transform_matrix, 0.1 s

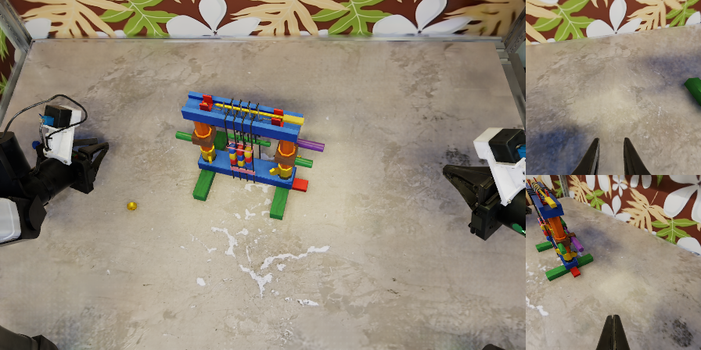R 283 -271 188, 72 56 -40, 63 -78 5, 0. L 404 311 70, 81 -38 -43, -40 -92 7, 22. Camera -6 -5 720, 48 1 -88, 1 -100 -1
right matrix: 0.281 0.630 0.724 0.283 0.288 -0.775 0.562 -0.271 0.915 0.050 -0.399 0.188; gripper: 0.000
left matrix: 0.423 -0.397 0.815 0.404 -0.119 -0.916 -0.384 0.311 0.898 0.065 -0.434 0.070; gripper: 0.022

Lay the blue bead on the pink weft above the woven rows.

right matrix: 0.317 0.652 0.689 0.277 0.267 -0.758 0.595 -0.265 0.910 -0.005 -0.414 0.185
left matrix: 0.509 -0.241 0.826 0.413 -0.072 -0.969 -0.238 0.351 0.857 0.061 -0.511 0.069
